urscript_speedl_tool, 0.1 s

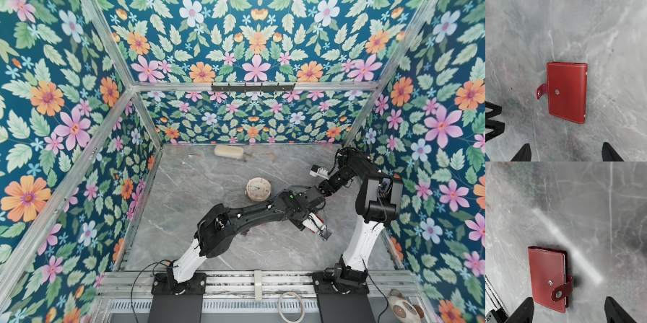R 355 817 453, -51 85 -17, 65 50 58, 60. L 260 778 323, 48 86 17, -64 48 -60, 59. Camera 911, 0 78 62, 100 0 0

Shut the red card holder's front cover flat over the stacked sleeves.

speedl(in_tool([0.000, 0.000, 0.000, 0.00, 0.00, 0.00]), a=5) # right
rq_move(95) # right
speedl(in_tool([0.006, -0.007, -0.004, 0.00, 0.00, 0.00]), a=5) # left
rq_move(94) # left
